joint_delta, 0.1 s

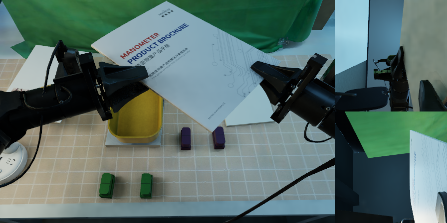R joints -5 57 -51 90 51 6, 289 -154 392, 71 71 -3, -11 7 -99, 4. L joints -17 66 -61 -90 56 0, 256 56 406, 35 -94 -2, 5 -1 100, 25. Camera -4 5 732, 52 1 -86, 1 -100 -1

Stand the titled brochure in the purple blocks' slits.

R500500500500500500496 L467515493498464504499
